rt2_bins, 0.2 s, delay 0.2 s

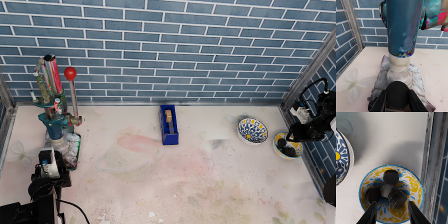R 509 -474 92, 28 3 -96, 5 -100 -2, 45. L 462 378 81, 99 5 -16, 6 -100 1, 33. Camera 3 194 888, 61 -19 -77, -12 -98 14

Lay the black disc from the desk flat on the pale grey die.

0 129 128 127 127 128 128 133 128 128 127 128 128 128 201
